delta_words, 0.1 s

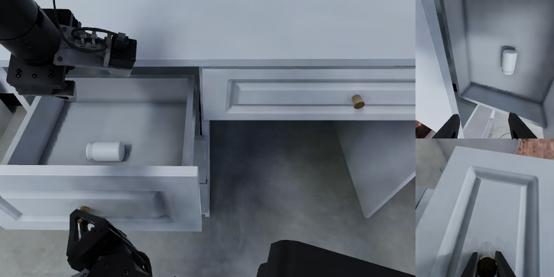R -205 455 179, -69 15 71, -21 -98 1, 21. L -206 294 337, -2 92 40, -1 40 -92, 57. Camera 321, 0 80 60, 100 0 0

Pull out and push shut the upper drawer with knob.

R left 1 up 2 away 24 tipaway 1 open 15 L open 1
